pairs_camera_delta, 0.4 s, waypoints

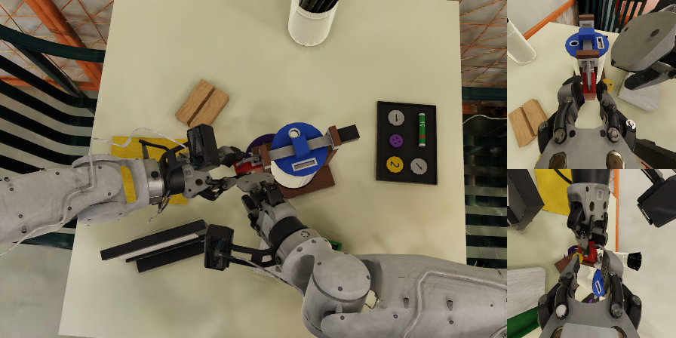R -8 33 757, -49 -55 68, 9 -81 -58, 40. L -23 -2 806, 91 -14 38, 25 94 -23, 24. Camera 915, 0 -23 -97

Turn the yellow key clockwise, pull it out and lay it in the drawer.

R: position x=+10 y=+4 z=+2 rotation rx=-6.0 ry=-11.3 rz=+11.4 grip=+1 | L: position x=-2 y=+2 z=+3 rotation rx=-0.3 ry=-0.6 rz=+0.0 grip=-24
